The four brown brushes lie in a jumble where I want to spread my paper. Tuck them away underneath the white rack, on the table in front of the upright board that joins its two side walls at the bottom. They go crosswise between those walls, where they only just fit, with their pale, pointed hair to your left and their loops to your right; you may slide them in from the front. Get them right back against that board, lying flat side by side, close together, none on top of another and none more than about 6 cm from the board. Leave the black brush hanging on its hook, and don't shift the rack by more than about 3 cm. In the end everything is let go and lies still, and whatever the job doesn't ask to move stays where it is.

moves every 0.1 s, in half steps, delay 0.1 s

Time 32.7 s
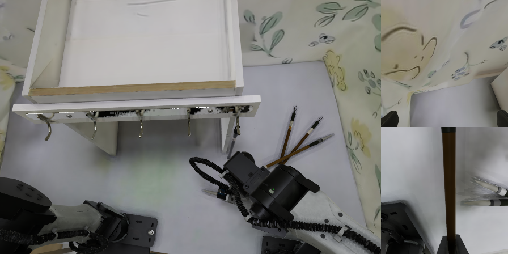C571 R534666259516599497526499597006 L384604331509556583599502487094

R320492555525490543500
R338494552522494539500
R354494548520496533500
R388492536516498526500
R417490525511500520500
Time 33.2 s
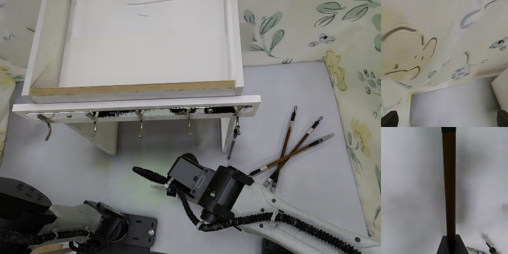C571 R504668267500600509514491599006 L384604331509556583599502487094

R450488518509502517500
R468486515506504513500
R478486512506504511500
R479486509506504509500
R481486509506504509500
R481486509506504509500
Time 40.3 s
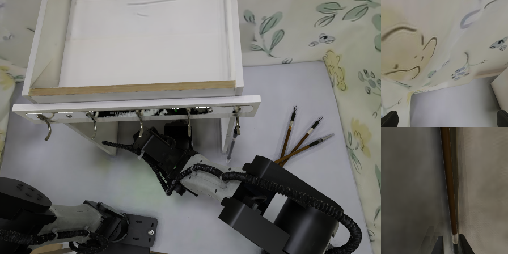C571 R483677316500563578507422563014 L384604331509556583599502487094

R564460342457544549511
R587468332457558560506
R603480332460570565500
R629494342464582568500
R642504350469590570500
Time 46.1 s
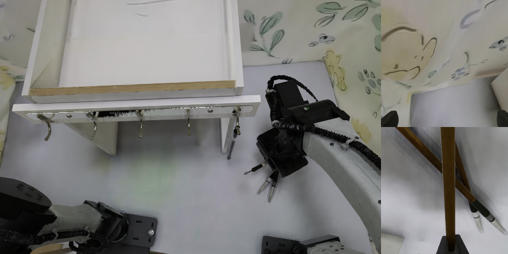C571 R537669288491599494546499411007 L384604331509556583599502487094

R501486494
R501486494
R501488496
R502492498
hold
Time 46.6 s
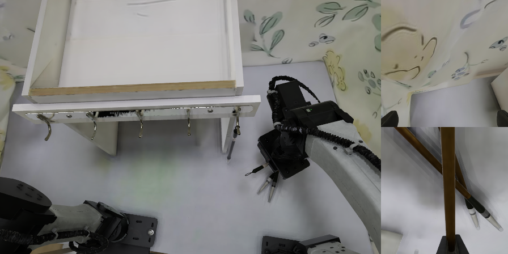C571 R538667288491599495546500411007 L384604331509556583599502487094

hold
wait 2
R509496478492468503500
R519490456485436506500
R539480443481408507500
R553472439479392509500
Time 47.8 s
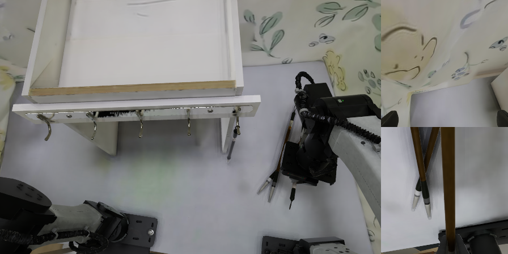C571 R551660273498596472598497481007 L384604331509556583599502487094

R569458436472370500500
R555462439473380498500
R545468440477388496500
R534478444477404494500
R523488444476416492500
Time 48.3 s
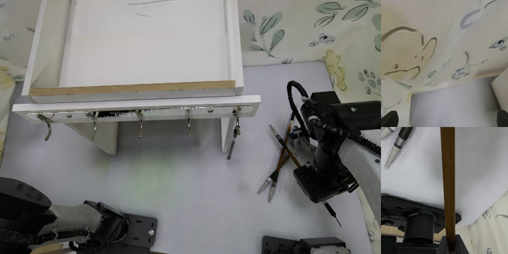C571 R559653265516594469591499542007 L384604331509556583599502487094

R516494451480430491500
R509496456482440491500
R502498461487446492500
R494502462489450492500
R484506466493456493500
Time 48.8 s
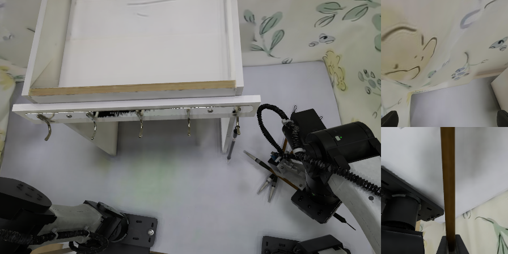C571 R558652260527593477567499574007 L384604331509556583599502487094

R479510471495460495500
R463516486502466500500
R447522496509470505500
R407530513518464513500
R373536528526460524500
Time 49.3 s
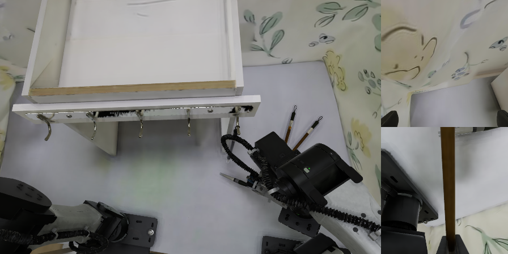C571 R549653258532594491540495592007 L384604331509556583599502487094

R341540544531460531500
R324542554534466535500
R312538567539470540500
R300528577544470546500
R293520588550470547500
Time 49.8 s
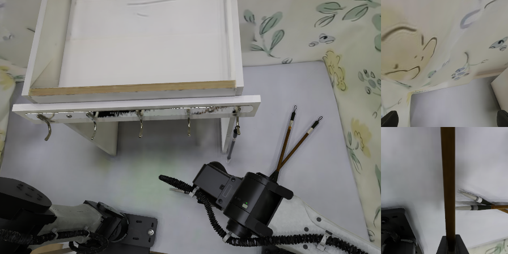C571 R521660263515598513513485598007 L384604331509556583599502487094

R291514596556468546500
R293506610566462544500
R293498622574458543500
R323492636581456536500
R353488645586458531500
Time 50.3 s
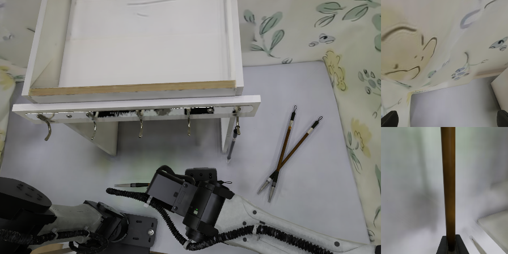C571 R491667278491591541495458591007 L384604331509556583599502487094

R411494640580466522500
R462510630575476512500
R498516616564486506500
R504514601556492505500
R501502583548498509500
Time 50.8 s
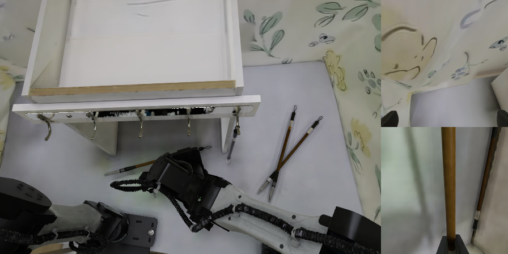C571 R487673296479574564482433572007 L384604331509556583599502487094

R501496573542502511500
R515502568534516509500
R527510569527528506500
R526516571523538504500
R520514572521542505500
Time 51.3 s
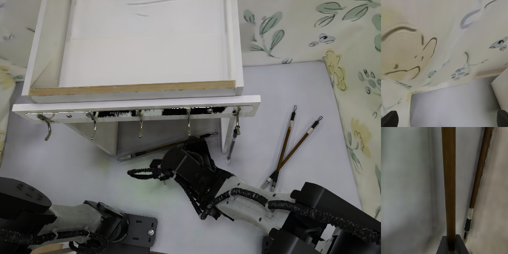C571 R492679306484566574483425564007 L384604331509556583599502487094

R493498572522538511500
R483490570522532511500
R486490549520524509500
R495492531515516508500
R503494520513514506500
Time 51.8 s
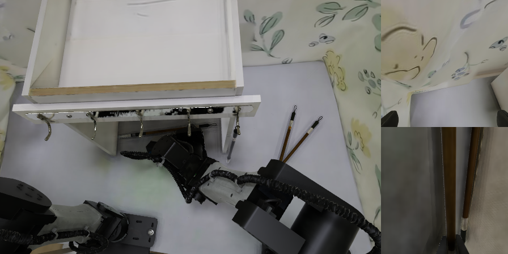C571 R490680315495561579493421561007 L384604331509556583599502487094

R503496516511510506500
R503498516511510506508
R500498514509510507508
R498498523509508507506
R497496529507504507500
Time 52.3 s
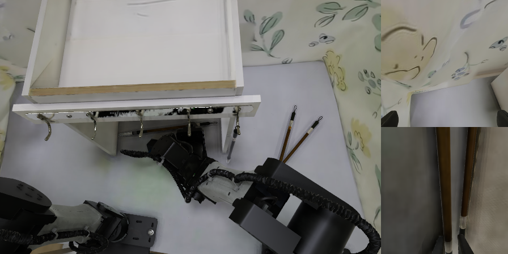C571 R491681316498559581495419559014 L384604331509556583599502487094

R495496533505502505500
R493496533
R490496524
R486496512502494502500
R485496506502494502500
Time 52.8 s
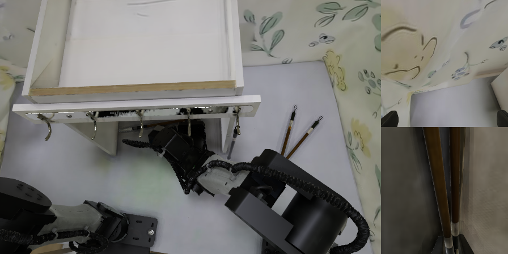C571 R492681321501558582499418558014 L384604331509556583599502487094

R485496505503494504500
R485496505503494504500
R485496505502494502500
R486496504500494502500
R486496502501494504500
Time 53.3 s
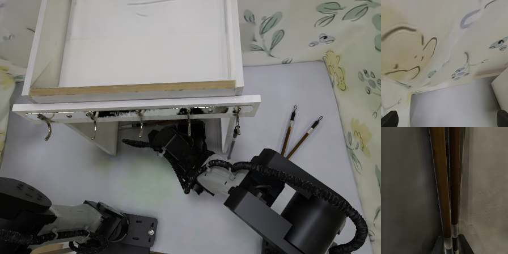C571 R491681322500557582498418557014 L384604331509556583599502487094

R488498502
R492498499
hold
hold
hold
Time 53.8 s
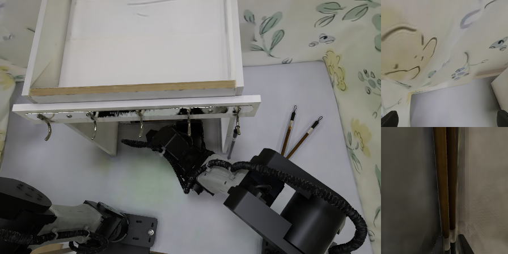C571 R490680322498557582498418557014 L384604331509556583599502487094

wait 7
R508502487497502496500
R514504473495504495500
R519498465493506495500
R526492459491510495500
R533484442489514496500
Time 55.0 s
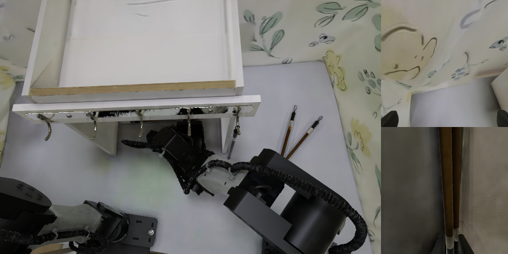C571 R490681320498559581499419559014 L384604331509556583599502487094

R540480431486518498500
R543472402482520503500
R546466379477524510500
R551460352473526519506
R559460339468530525506
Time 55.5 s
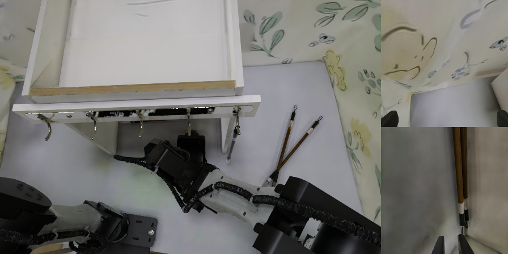C571 R491675306497565576508425565015 L384604331509556583599502487094

R585468336465534534500
R604478340460538539500
R636492363460546541500
R649496383460552541500
R658506410460560543500
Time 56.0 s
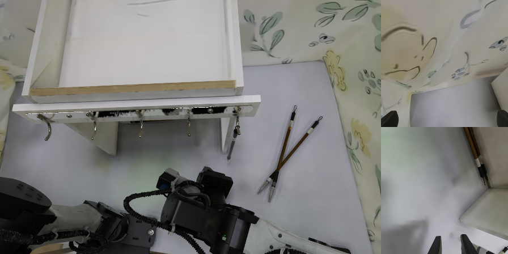C571 R501664278486575565541445573019 L384604331509556583599502487094

R656512426460564543500
R643514459461574545500
R636512486460584543500
R615518510457590533500
R596524517451586526500
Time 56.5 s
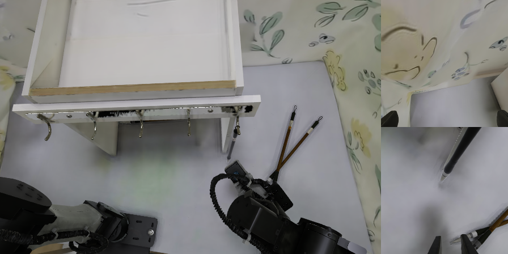C571 R525659273483579558585482549019 L384604331509556583599502487094

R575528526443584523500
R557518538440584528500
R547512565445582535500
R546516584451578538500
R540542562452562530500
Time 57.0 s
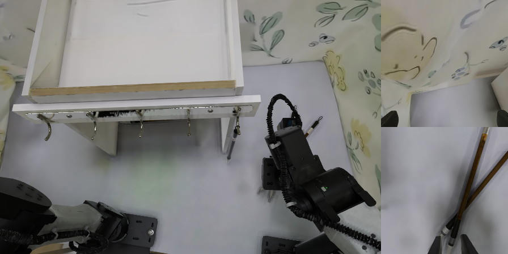C571 R542664286501595532599503490019 L384604331509556583599502487094

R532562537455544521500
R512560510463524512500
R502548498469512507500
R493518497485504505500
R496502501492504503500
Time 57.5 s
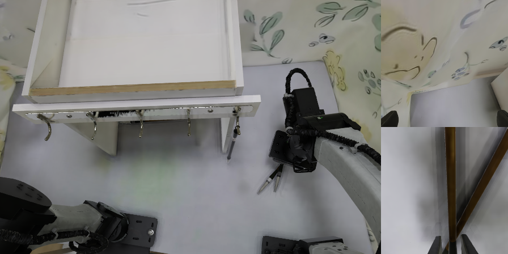C571 R548677293498600504593503465019 L384604331509556583599502487094

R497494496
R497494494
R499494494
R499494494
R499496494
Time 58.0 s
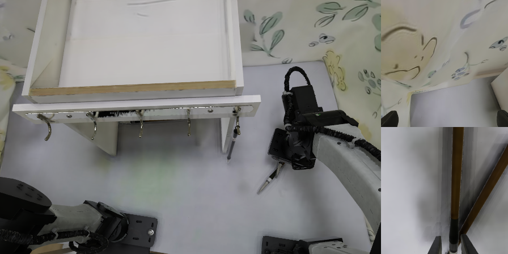C571 R548677294498600506593504464019 L384604331509556583599502487094

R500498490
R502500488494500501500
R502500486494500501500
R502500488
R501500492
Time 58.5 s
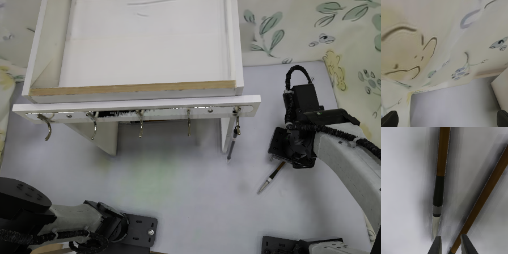C571 R548676293497600505593505463019 L384604331509556583599502487094

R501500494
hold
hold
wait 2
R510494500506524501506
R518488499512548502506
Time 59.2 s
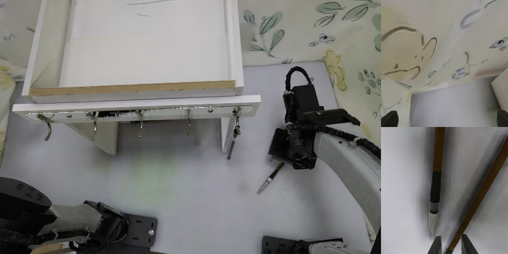C571 R548676293497600503592504462020 L384604331509556583599502487094

R524494498512562500500
R522502497512564500500
R514514498506546499500
R509520503504530497500
R505514507504516497500
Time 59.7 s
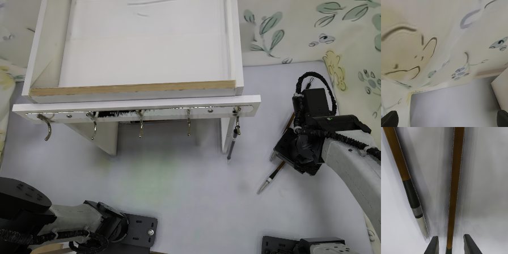C571 R551676292497600506577506436025 L384604331509556583599502487094

R505512507504510497500
R505512505503506495500
R505512505505506495500
R505512505505504495500
R505512505505504495500
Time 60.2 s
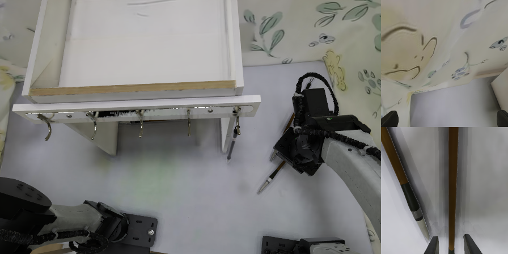C571 R551676292497600507574507434025 L384604331509556583599502487094

R505510505
R507506503
R507504503
R504502499
hold
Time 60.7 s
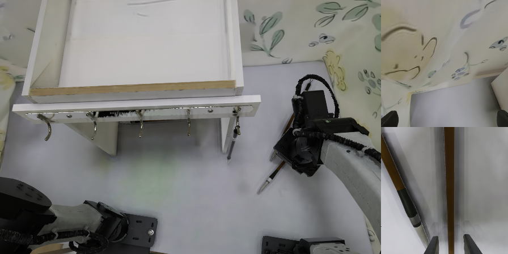C571 R551677292499600508573506432025 L384604331509556583599502487094

hold
hold
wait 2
R498510500494500501500
R498520502488500500500
R499524504486500500500
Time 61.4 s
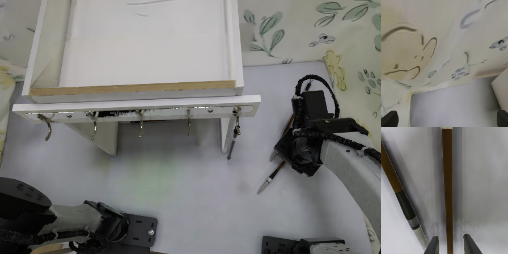C571 R552679292500600505573504432025 L384604331509556583599502487094

R498516511490500502500
R499504516496500501500
R498506512
R497508509496498501500
R497512505494498501500
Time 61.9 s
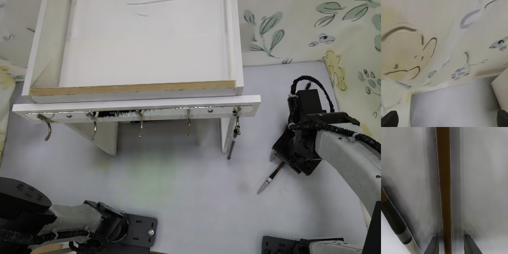C571 R552681292500600500573500432025 L384604331509556583599502487094

R497512505
R498512502
R498512502496500501480
R498512502496500501480
R500512498496500501491
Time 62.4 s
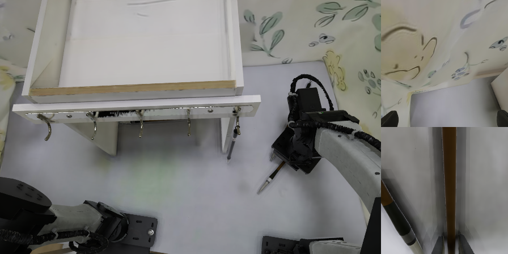C571 R551681293499600501573501432006 L384604331509556583599502487094

R501512494494500499500
R503484481490500500500
R503456469486498498500
R502436486494498499500
R499420506504498501500
R498430514508500501500
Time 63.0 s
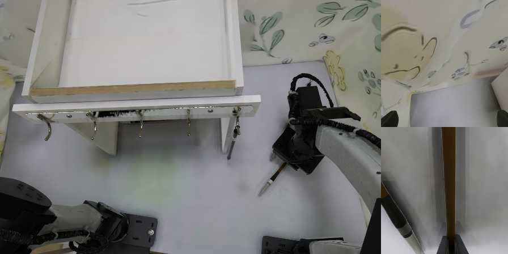C571 R552678292500600498573499432006 L384604331509556583599502487094

R499448508506498501500
R499468496
R499474492
R497474494
R499474496
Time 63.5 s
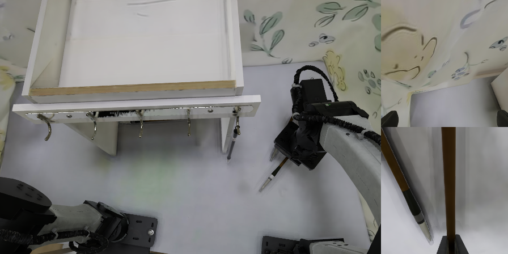C571 R552674293500600500573500432006 L384604331509556583599502487094

R500476500
R498480502
R498490500
hold
hold
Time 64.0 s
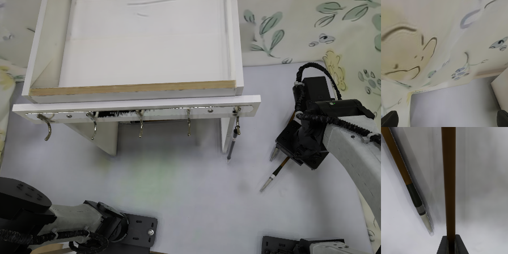C571 R552671293500600500573500432006 L384604331509556583599502487094

hold
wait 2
R493496505512504496500
R487492510523508492500
R468486487537506490500
R453488461544502487500
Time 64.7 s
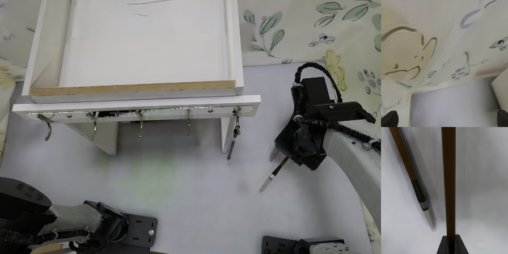C571 R550669293501600506574503433006 L384604331509556583599502487094

R436484443551496490500
R430478444558492495500
R432474456561494498500
R440474465559496503500
R446474476556500505500
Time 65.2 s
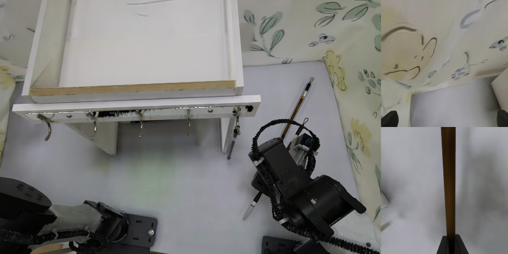C571 R533662276499591541586522454006 L384604331509556583599502487094

R448474480554502508500
R450474482552504510500
R455474483551504512500
R459472486551506514500
R462470490551508516500
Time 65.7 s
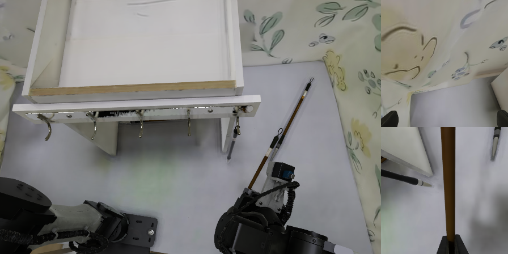C571 R520656268486577562589537474006 L384604331509556583599502487094

R453468485553504514500
R446470478554500510500
R425466476555494503500
R407456476555488501500
R387458492542494497500
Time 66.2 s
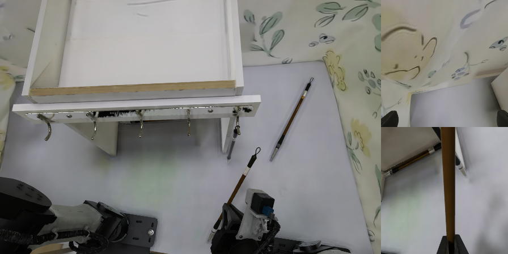C571 R505653260478556580592540498006 L384604331509556583599502487094

R377470503528500496500
R380476533509512505500
R392486562498518511500
R416498580487524518500
R423514577479522522500
